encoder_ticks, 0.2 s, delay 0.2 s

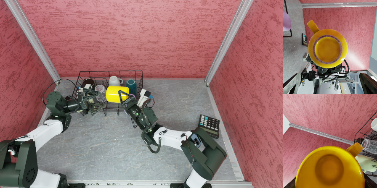R joints 44 95 48 59 6 73, 365 28 285, 77 61 20, 31 -9 -95, 81. L joints -3 84 46 49 74 -97, 336 127 287, 23 -97 3, -4 2 100, 98. Camera -107 -58 879, 63 -1 -78, 0 -100 1
2554,3129,2597,2721,2112,2883,81,2018,3007,2567,2603,2892,941,98

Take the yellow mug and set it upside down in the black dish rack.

2554,3129,2597,2721,2112,2883,40,1965,3077,2648,2561,2831,966,99
